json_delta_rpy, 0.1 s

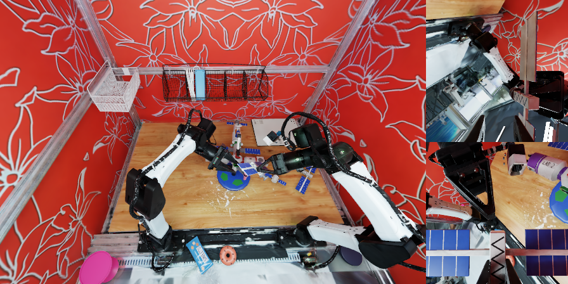R 168 -89 328, 9 82 -56, 48 -53 -70, 16. L 193 -1 301, -43 -85 -31, 50 -51 69, 31. Camera -148 96 863, 64 -2 -77, -3 -100 1

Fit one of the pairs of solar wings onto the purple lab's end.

{"right": {"position": {"x": 0.4, "y": 1.8, "z": -3.5}, "rotation": {"roll": -0.7, "pitch": 0.6, "yaw": 0.3}, "grip": 0.00}, "left": {"grip": 0.34}}
